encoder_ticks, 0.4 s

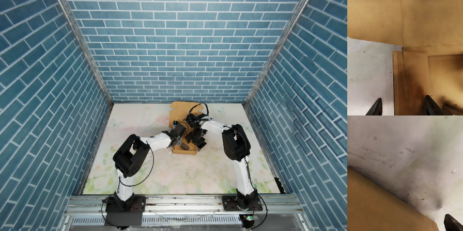R joints 31 128 98 -66 -7 75, 334 -85 20, -16 6 -99, -70 -71 7, 85. L joints -41 111 70 -20 -20 -28, 377 50 47, 56 -5 -83, -9 -100 -1, 49. Camera -121 66 888, 64 -1 -77, -1 -100 1
2399,3499,3161,1298,1968,2899,85,1579,3316,2844,1825,1823,1725,49

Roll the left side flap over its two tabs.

2401,3508,3159,1293,1974,2895,86,1588,3329,2818,1867,1825,1731,48
